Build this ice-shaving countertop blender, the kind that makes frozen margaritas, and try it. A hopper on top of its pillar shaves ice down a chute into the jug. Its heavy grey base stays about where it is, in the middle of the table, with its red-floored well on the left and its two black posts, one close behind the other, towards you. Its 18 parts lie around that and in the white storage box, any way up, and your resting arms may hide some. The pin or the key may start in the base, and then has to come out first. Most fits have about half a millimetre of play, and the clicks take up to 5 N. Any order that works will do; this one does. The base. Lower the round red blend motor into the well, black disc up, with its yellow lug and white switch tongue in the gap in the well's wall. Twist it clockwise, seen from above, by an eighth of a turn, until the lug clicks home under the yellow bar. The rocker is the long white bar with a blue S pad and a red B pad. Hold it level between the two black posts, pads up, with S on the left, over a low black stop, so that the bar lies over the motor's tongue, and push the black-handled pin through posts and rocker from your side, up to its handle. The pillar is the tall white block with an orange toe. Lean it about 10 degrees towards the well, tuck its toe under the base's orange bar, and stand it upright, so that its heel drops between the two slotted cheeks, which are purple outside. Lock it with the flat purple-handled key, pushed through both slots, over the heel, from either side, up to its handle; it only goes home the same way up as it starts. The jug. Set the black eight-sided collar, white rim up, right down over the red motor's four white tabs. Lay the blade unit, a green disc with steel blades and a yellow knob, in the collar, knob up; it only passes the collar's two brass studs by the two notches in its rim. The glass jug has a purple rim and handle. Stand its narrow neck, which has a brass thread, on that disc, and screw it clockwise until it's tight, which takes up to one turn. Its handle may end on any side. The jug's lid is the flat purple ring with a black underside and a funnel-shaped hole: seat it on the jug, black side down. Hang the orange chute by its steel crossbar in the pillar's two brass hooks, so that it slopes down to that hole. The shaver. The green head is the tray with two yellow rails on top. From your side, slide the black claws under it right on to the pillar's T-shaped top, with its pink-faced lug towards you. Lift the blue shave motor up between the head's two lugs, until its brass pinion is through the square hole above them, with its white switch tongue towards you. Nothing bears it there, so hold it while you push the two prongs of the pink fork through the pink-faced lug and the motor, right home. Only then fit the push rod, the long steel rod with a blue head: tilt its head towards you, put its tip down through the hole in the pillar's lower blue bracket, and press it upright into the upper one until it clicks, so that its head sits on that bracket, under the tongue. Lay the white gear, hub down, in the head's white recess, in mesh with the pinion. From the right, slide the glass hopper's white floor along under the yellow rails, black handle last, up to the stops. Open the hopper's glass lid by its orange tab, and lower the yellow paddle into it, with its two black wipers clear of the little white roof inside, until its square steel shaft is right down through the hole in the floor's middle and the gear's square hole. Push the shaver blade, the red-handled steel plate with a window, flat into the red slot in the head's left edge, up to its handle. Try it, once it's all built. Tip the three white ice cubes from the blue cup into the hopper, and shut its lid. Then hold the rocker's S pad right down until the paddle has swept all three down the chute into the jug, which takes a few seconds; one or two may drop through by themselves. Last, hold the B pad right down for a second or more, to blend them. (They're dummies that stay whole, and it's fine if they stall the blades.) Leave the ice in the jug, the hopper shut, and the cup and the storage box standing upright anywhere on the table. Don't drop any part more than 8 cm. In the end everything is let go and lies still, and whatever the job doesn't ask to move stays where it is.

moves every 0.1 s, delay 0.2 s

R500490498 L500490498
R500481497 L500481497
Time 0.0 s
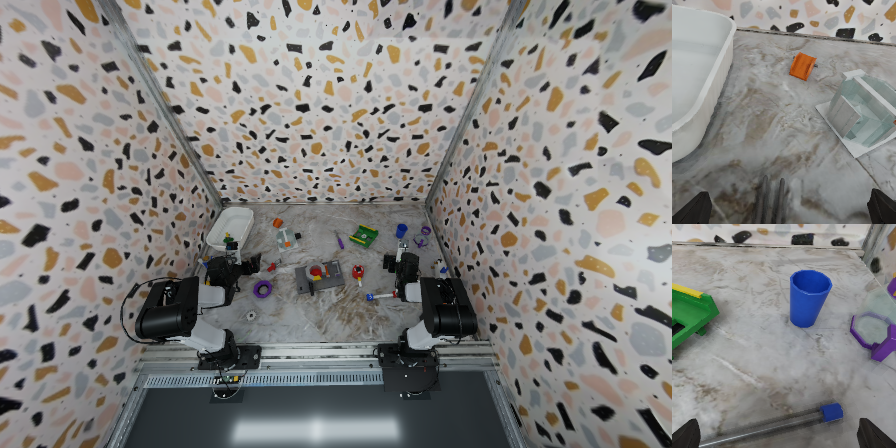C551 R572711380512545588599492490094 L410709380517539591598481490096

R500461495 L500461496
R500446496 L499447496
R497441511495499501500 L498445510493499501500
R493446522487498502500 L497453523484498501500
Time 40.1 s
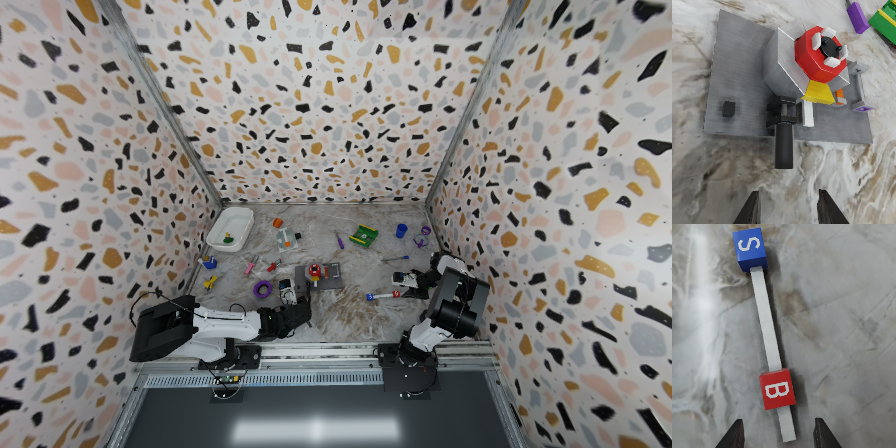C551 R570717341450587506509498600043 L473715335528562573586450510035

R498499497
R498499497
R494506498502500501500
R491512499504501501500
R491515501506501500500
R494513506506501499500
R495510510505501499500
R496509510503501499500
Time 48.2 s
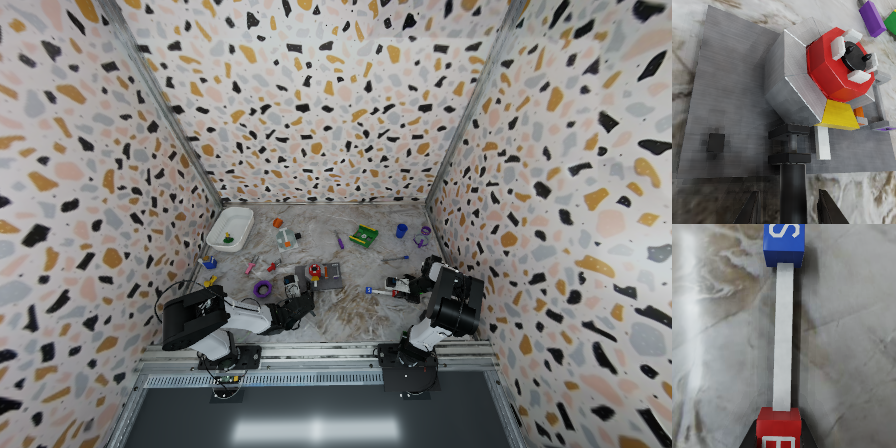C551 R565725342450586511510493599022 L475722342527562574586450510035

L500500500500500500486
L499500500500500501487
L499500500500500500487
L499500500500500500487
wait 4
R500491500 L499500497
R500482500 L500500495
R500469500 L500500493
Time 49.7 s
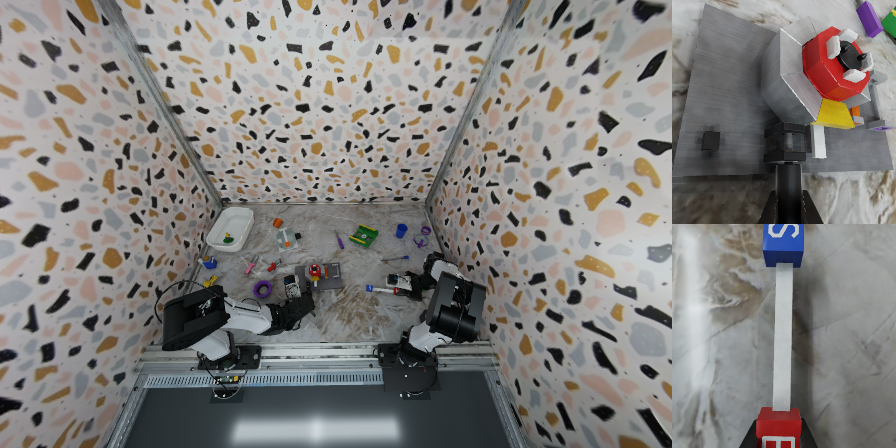C551 R565718342450586511510493599022 L476722342527561574586450510014

R485481516497499499490 L499500491
R480486519496500499490 L499500491
R474483528497498498490 L500500491
R484486523 L499500492
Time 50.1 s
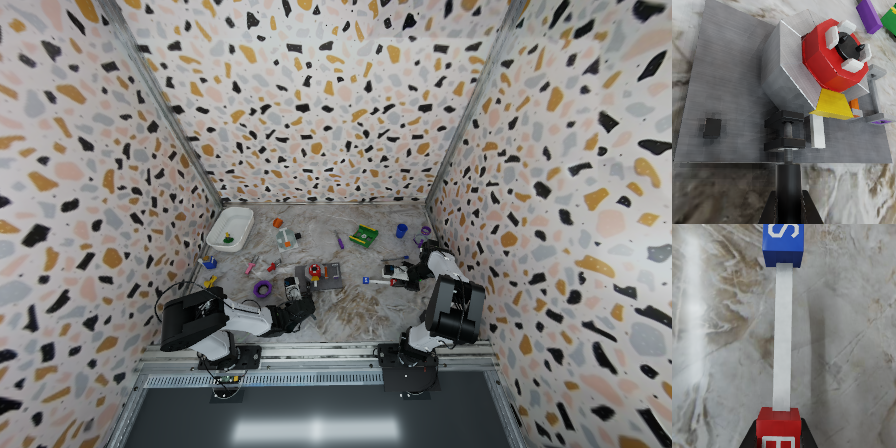C551 R560710347450586508505494600022 L476722340527562574586450510014

R483487521500501497490 L499500492
R479487519499501497490 L500500492
R471485525500499497490 L499500492
R480488521501501497490 L499500493
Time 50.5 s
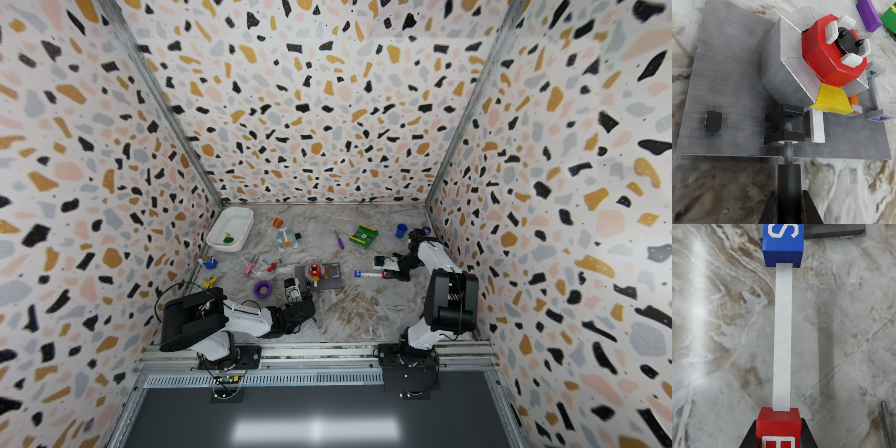C551 R552706354450587504502496600022 L476722339527561574586450511014

R479488519501502497490 L499500494
R475488518501501497490 L499500494
R467485523502500497490 L499500494
R476488519502500497490 L499500495
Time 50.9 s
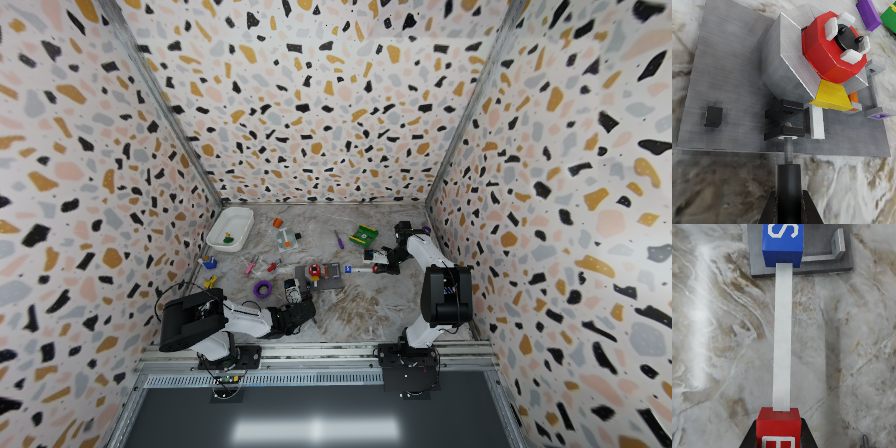C551 R542703359451587502499498600022 L476722339527561574586450511014

R477488517502502498490 L499500495
R473488515502501498490 L499500495
R465485517 L499500495
R473488514503500498490 L499500495
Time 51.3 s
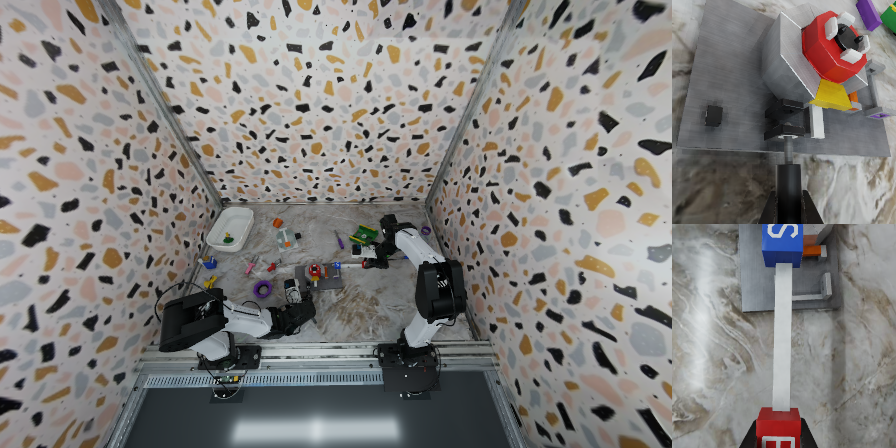C551 R532700362451587500496498600022 L476722339527561574586450511014

R474488512502501499490 L499500495
R471488511 L499500496
R464486512503501499490 L499500497
R471487510503500499490
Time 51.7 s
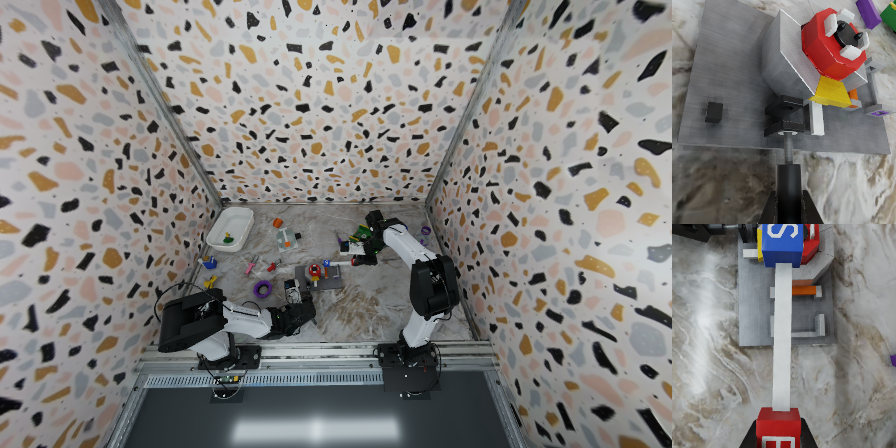C551 R521697364451587497494499600022 L476722338527562574586450511014

R472487509503501500490
R469487507503501500490
R462486506503501500490
R469488506504501500490
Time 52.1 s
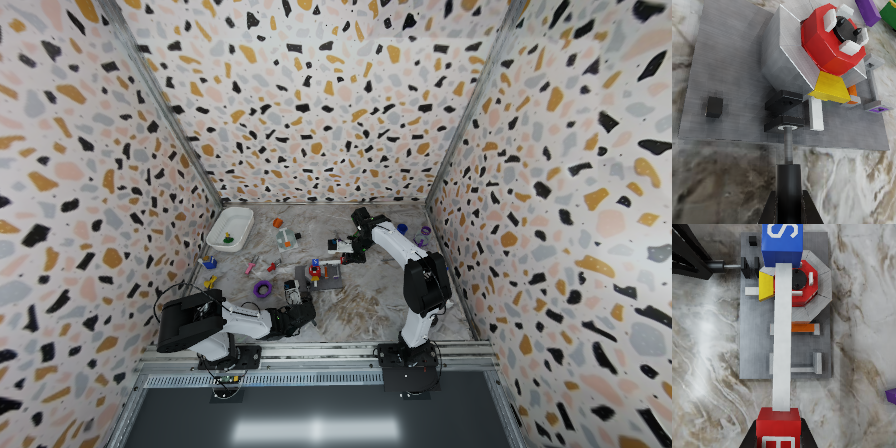C551 R510695364451587495491500600022 L476722337527562574586450510014

R471488505504501500490
R469487504504502501490
R469487506504502501490
R472495500504501501490
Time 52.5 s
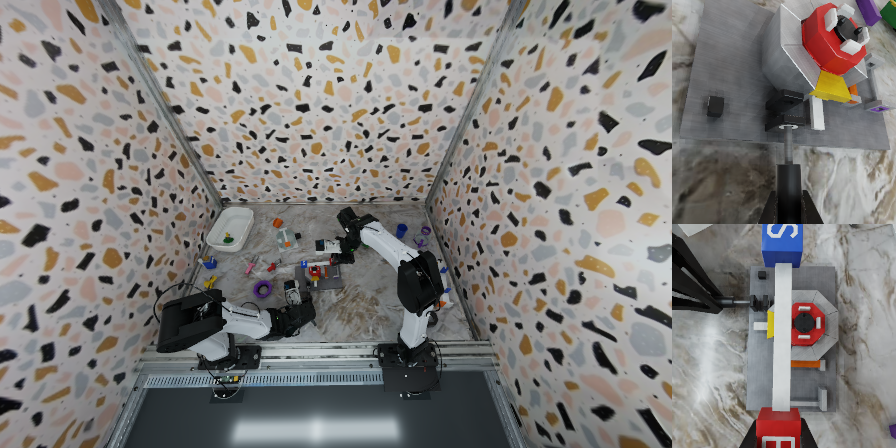C551 R500693361451587493489502599022 L476722337527562574586450510014

R480504497505502501490
R489512495505502501490
R494518493506502501490
R496511495508502502490
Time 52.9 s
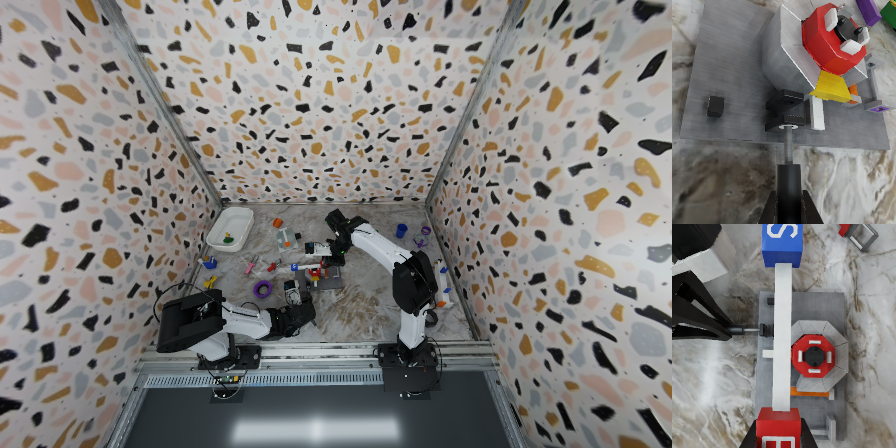C551 R492694357452587490488504599022 L476722337527562574586450510014

R495504499510502504490
R493501502511502505490
R493504503511502505490
R493506508510502505490
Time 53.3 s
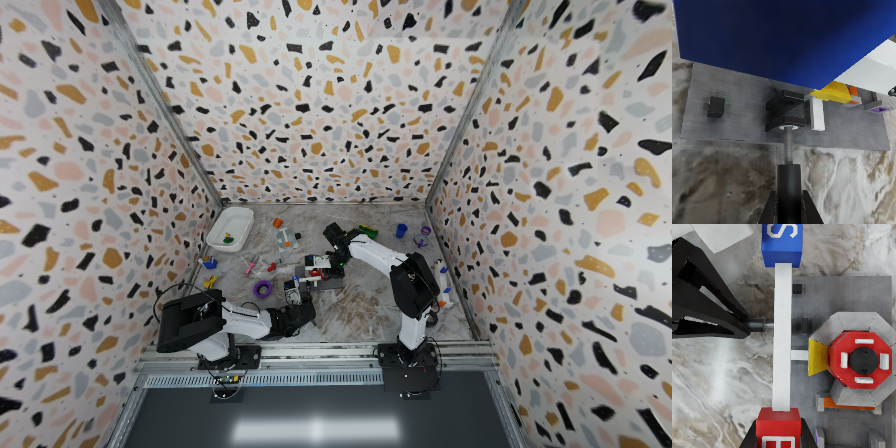C551 R492703350454588488488508599022 L476722337527562574586450510014

R493505513510501505490
R493502517510501505490
R493498517509501504490
R494499515508501503490
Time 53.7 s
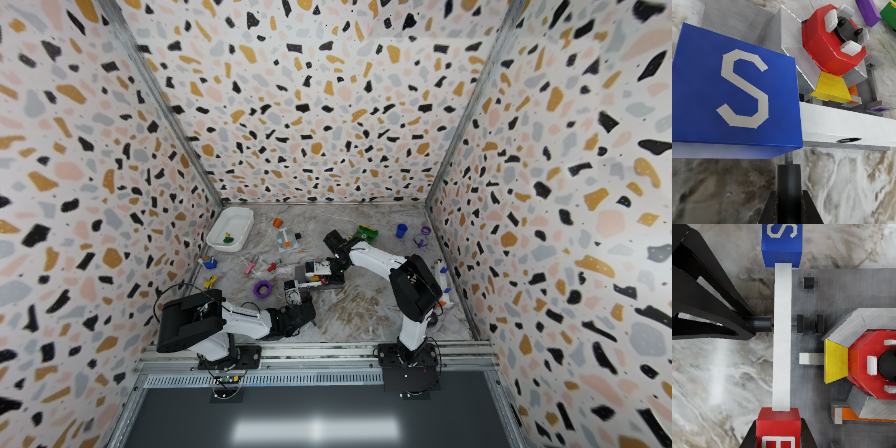C551 R492708347453588489489506599022 L476722337527562574586450510014

R495501515508501503490
R496505514507501502490
R497506513506501502490
R497507513506501502490
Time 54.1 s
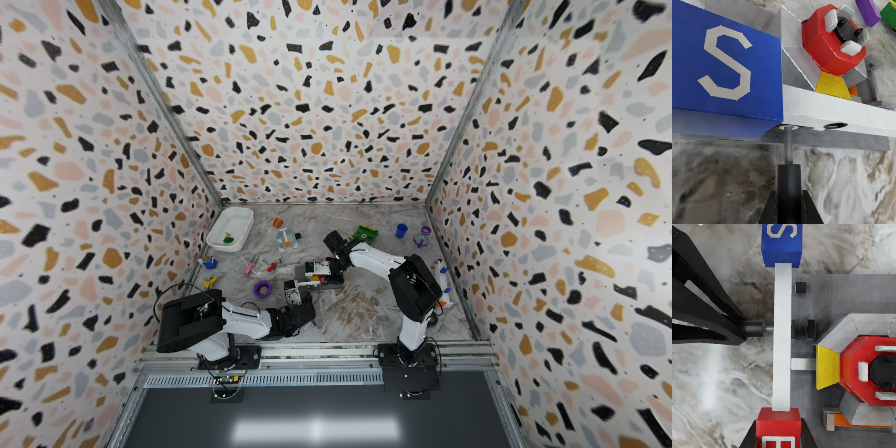C551 R491709348452587491488504599022 L476722337527562574586450510014

R497507513506501501490
R497504512506501501490
R497501513506501501490
R497499513506501501490
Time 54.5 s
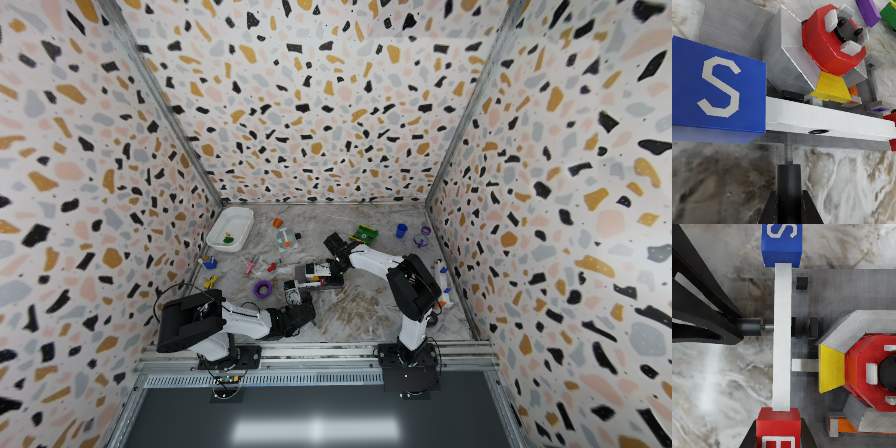C551 R491712348452587491488503599022 L476722337527562574586450510014

R498499512506501501490
R498499512506501501490
R498499512505501501490
R498499512505501501490
R498499512505501501490
R497499511505501501490
R497499511505501501490
R497499511505501501490
R498499512505501501490
R498499512505501501490
R498499510505501501490
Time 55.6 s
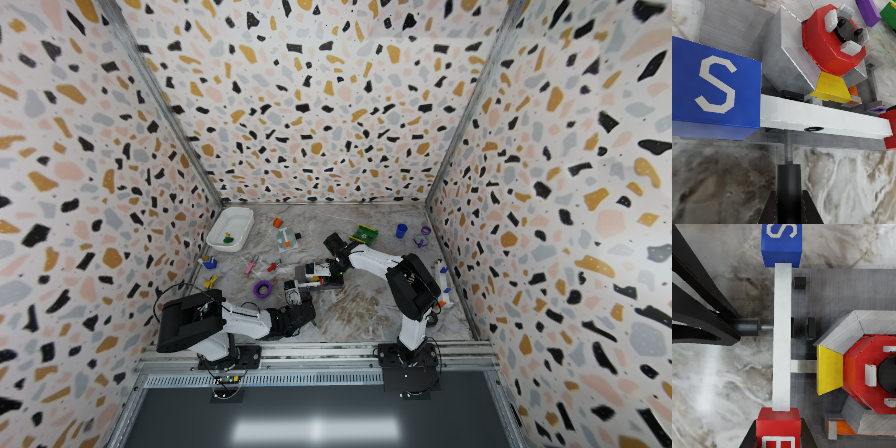C551 R491712349451587492489503599022 L476722337527562574586450510014

R498498509505501501490
R498498509504501501490
R499498508504501501490
R499498508504501501490
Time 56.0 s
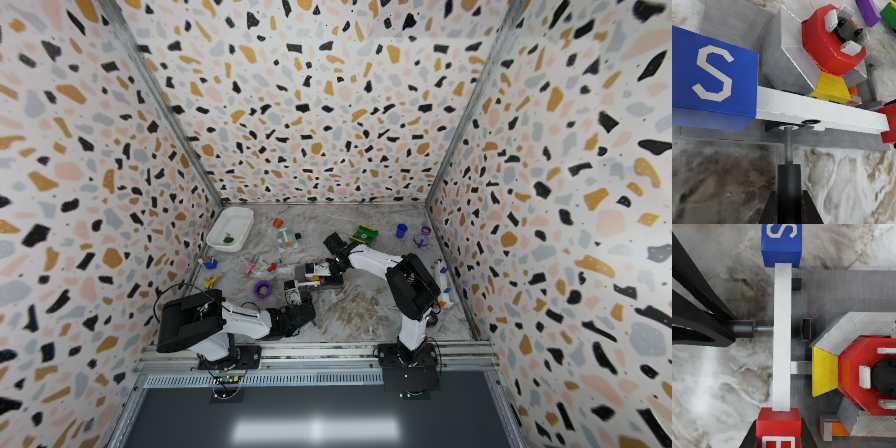C551 R491712350451587493489502599022 L476722337527562574586450510014

R498498507504501501490
R499498507504501501490
R499498507504501501490
R499498508504501501490
R499498508504501501490
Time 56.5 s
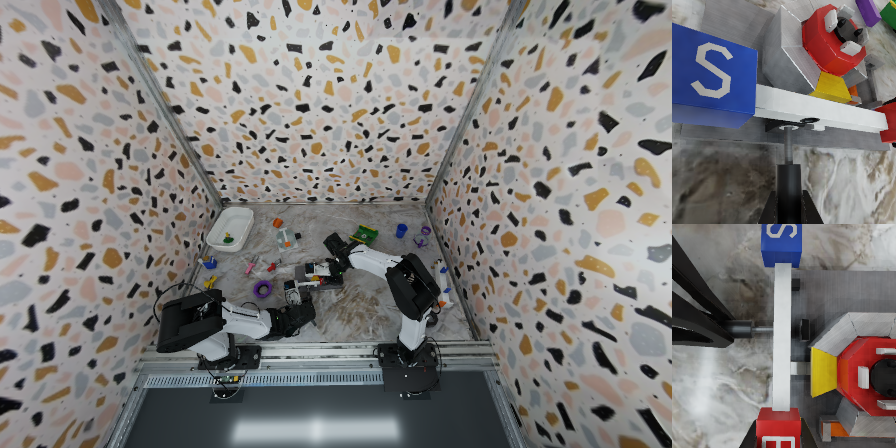C551 R491713350451587493489501599022 L476722337527562574586450510014

R499497508504501501490
R499498507504501501490
R500500508501500500490
R502503508499500500490
R502505508498500500490
R500501509
R497497510501499503490
R497499509501499503490
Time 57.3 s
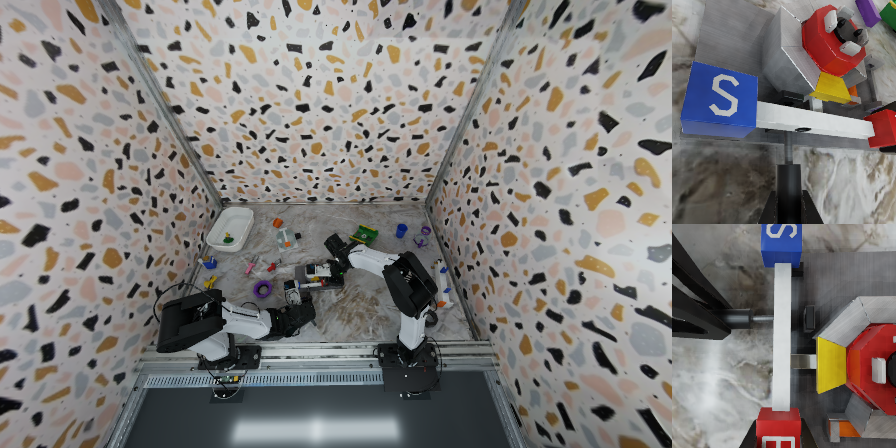C551 R492716350453588491490505599022 L476722337527562574586450510014

R497500509
R498499508
R498499508503499501490
R498499508503499501490
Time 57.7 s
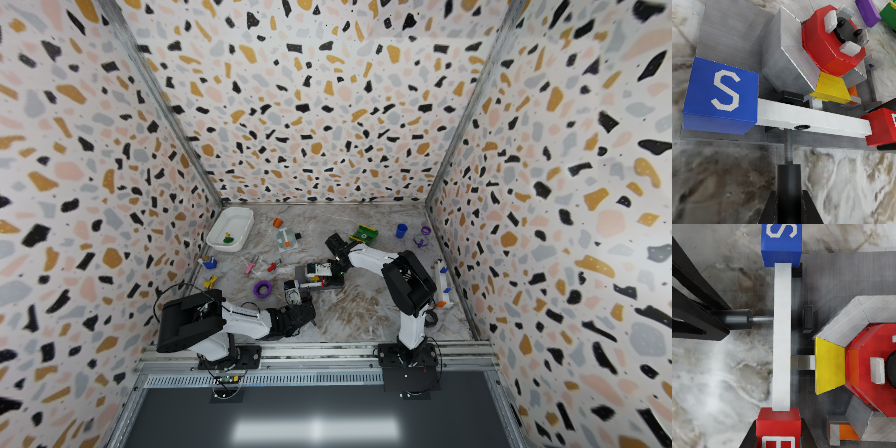C551 R492716350451587489490507599022 L476722337527562574586450510014

R498499508503499501490
R498499508503499501490
R498498508
R498499508
R498498508
R498498507
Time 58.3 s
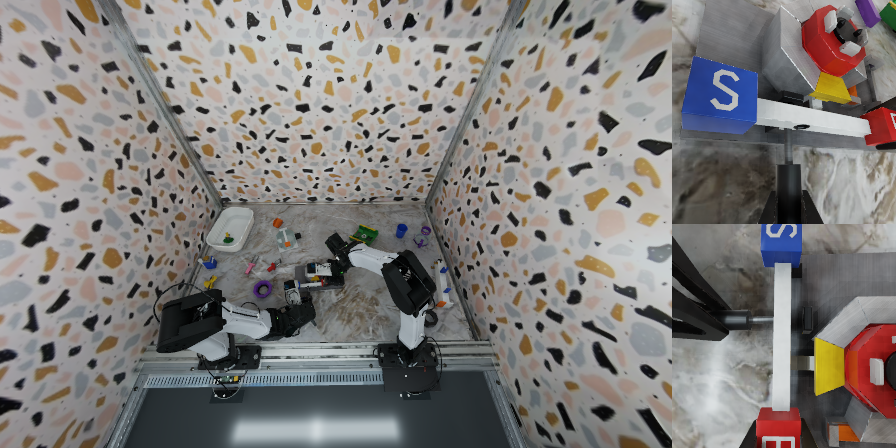C551 R492716350451587489489507599022 L476722337527562574586450510014

R498498507
R498498507
R498498507
R498498507
R499498506
R500498505
R500498505
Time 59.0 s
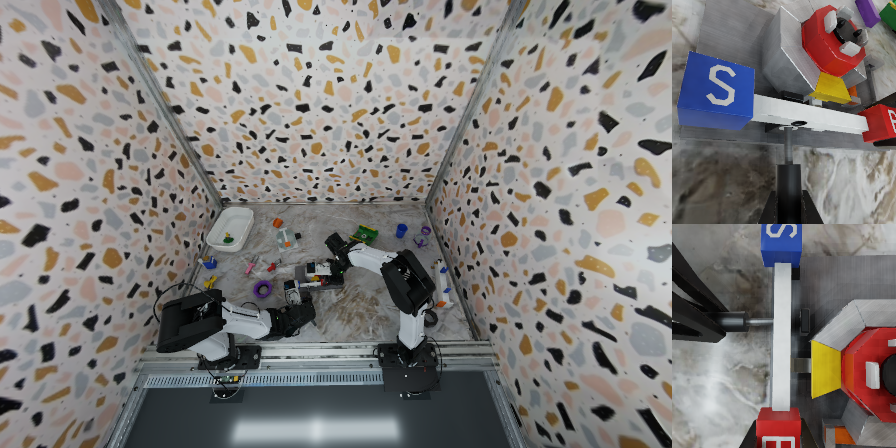C551 R492716351451586489489507599022 L476722337527562574586450510014

R500498504
R499498504
R499498503
R499498504
R500498503
R500498503
R500498503
R500498503
R500498503
R500498503
R500498503
R500499502
R500498502
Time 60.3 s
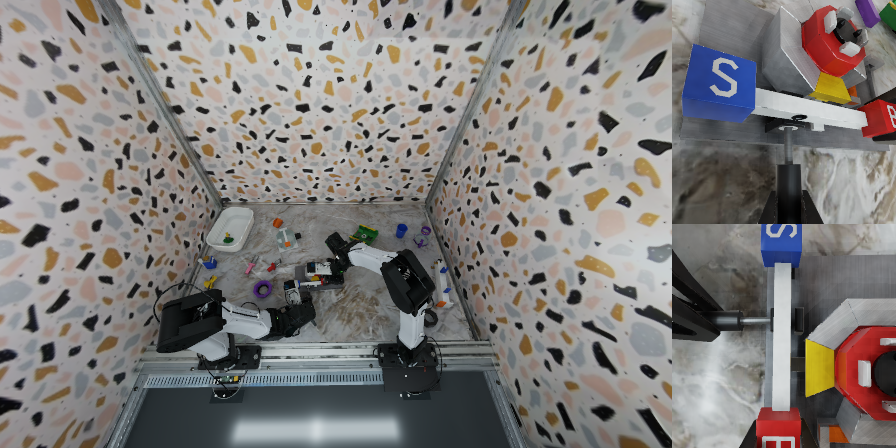C551 R492716352451587490489506599022 L476722337527562574586450510014

hold
hold
hold
R499498500
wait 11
R499501500
R499504500
R499506500
R500509500
R501512499
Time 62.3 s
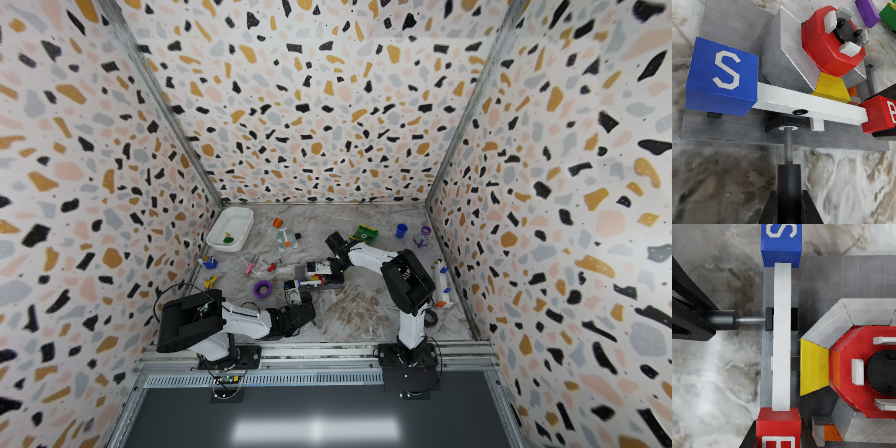C551 R492716352451586491489504599022 L476722337527562574586450510014

R502514497
R502515495
R504515494497500498490
R504514494497500498490
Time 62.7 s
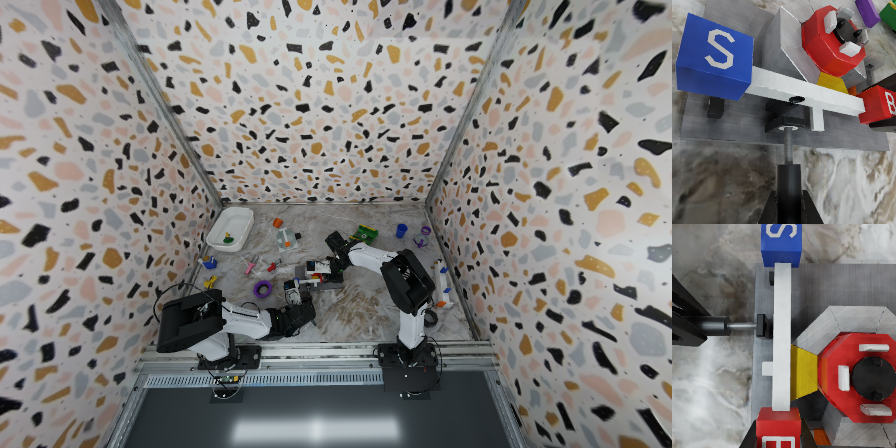C551 R491716354449586493489502599022 L476722337527562574586450510014

R504514494497501498490
R504514494497500498490
R504513494497500498490
R504513494497500498490
R504513494497500498490
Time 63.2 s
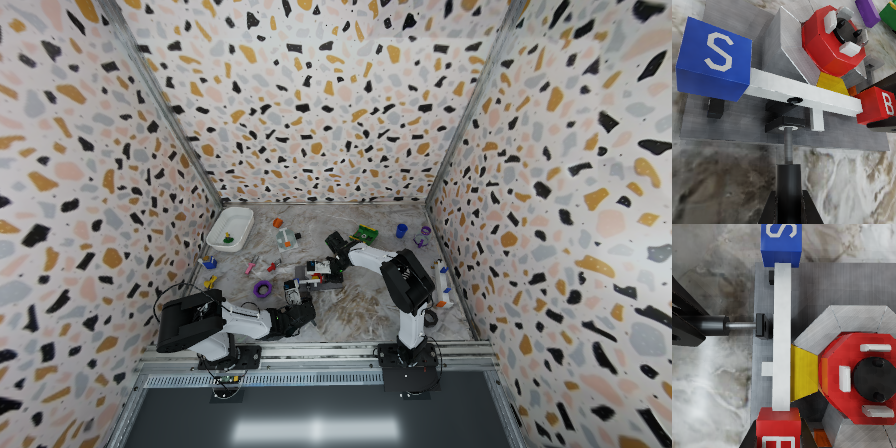C551 R491716354449586493489502599022 L476722337527562574586450510014

R504513494497501498490
R504513494497501498490
R504513494497500498490
R504513494497500498490
R504513494497500498490
R504512494497501498490
R504512494497501498490
R504512494497501498490
R504512495497500498490
R505512495497500498490
R505512495497500497490
R504512494497500497490
R504512494497500497490
R504512494497501497490
R505512495497501497490
R505512495497501497490
R505512495497501497490
R504508494498501498490
R504504493
R504502493
R504501493
R504501493
R505501493
R504502494
R504502493
R504503493
R504503494
R504503494
R504503493
R504503494
R504503494
R504503494
R504503494
R504503494
R504503494
R504503494
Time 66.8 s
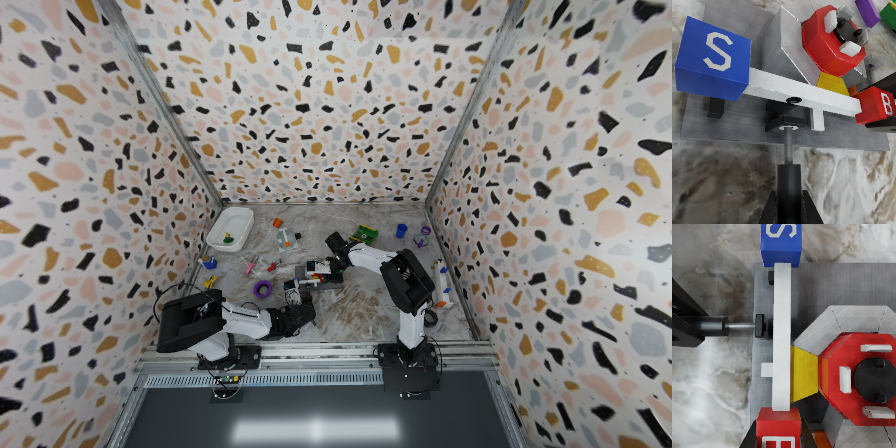C551 R491716354449586493489502599022 L476722337527562574586450510014

R504503494
R503503496
R503503497
R503503497
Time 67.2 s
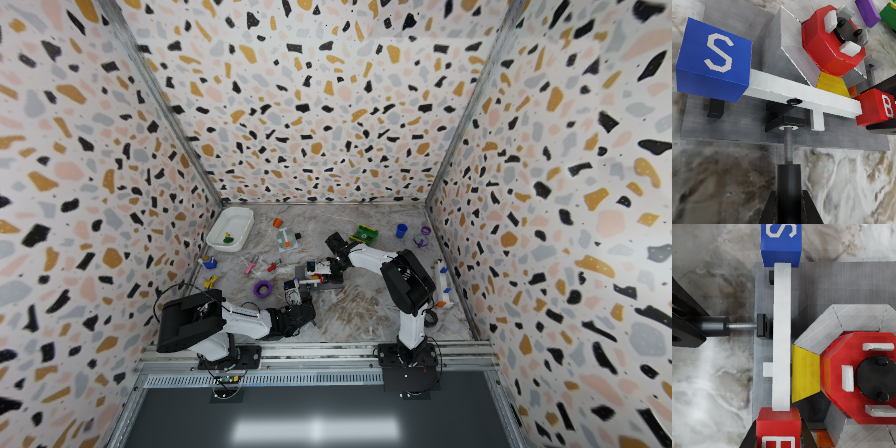C551 R491716353449586493490502599022 L476722337527562574586450510014

R503503497
R503503497
R503503497
R503503497
R503502497
R502502497
R502503497
R502502497
R502502498
R502502498
R502502497
R502502498
R503501496
R504500495499499498490
R504500495
R504500495
R503501496
R502501496
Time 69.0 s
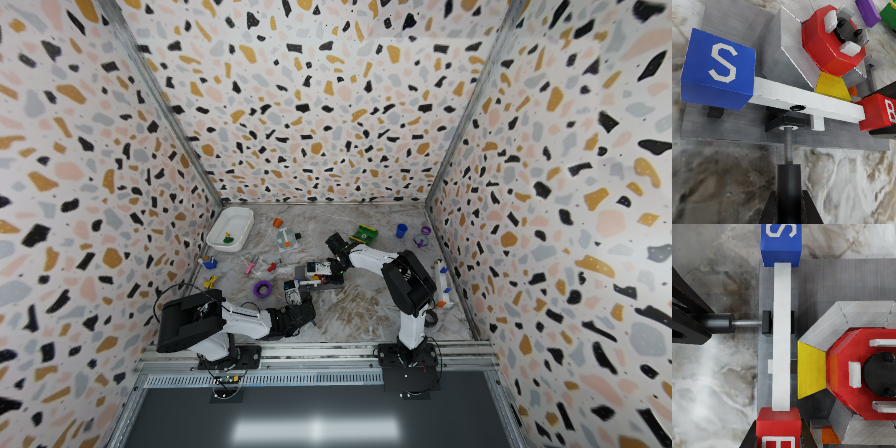C551 R491716352449586493490502599022 L476722337527562574586450510014

R500499498
R498497498
R497497498
R497497498
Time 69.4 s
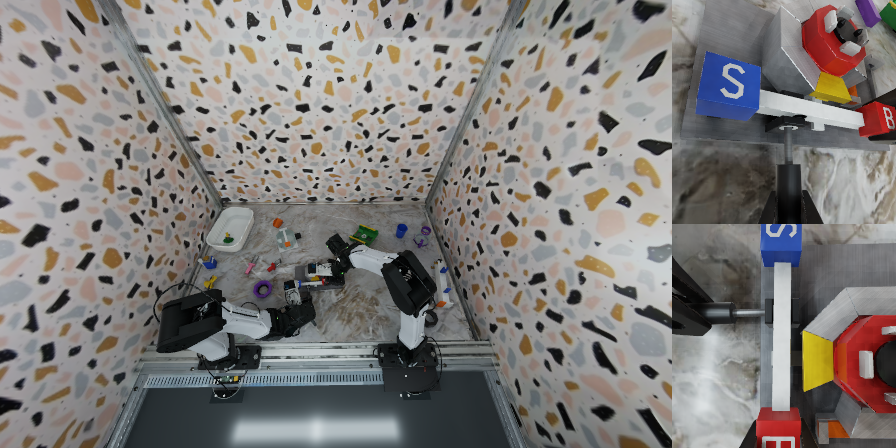C551 R493718352452587493491503600022 L476722337527562574586450510014

R497497498
R496498498
R496498498
R497498498
R497498498
R497498498
R497497498
R496497498
R497497498
R497497498
R497497498
R497497498
R497497498
R497497498
R497498498
R497498498
R497498498
R497498499
R497498498
R497498499
R497498498
R497498499
R497498499
R497498498
R497498498
R497498498
R497498499
R496500500497498501490
R495502501496498501490
R495503501496498501490
R495505500496499501490
R497506500496499501490
R497506500496499501490
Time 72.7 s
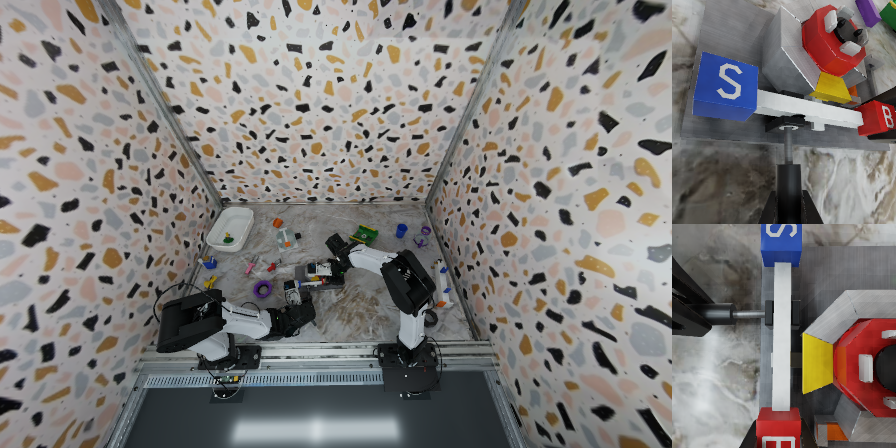C551 R492718352452587492490503599022 L476722337527562574586450510014

R497506500496499501490
R497506500497499500490
R497506500
R497506500
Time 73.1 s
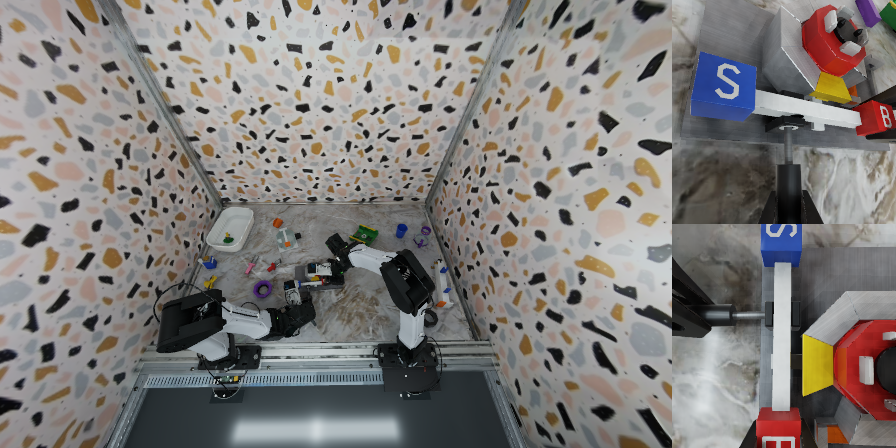C551 R492718352451587492489504599022 L476722337527562574586450510014

R498506500
R498506500
R498506500
R498506500
R498506500
R498505500
R500503500
hold
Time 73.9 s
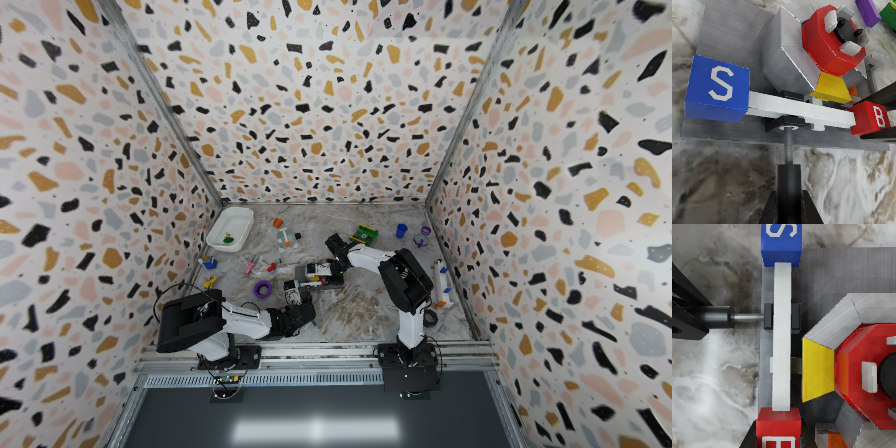C551 R492719352451587490489505599022 L476722337527562574586450510014

hold
R500502500
R501503500498501500490
R501503500
R501503500
R501503500
R501503500
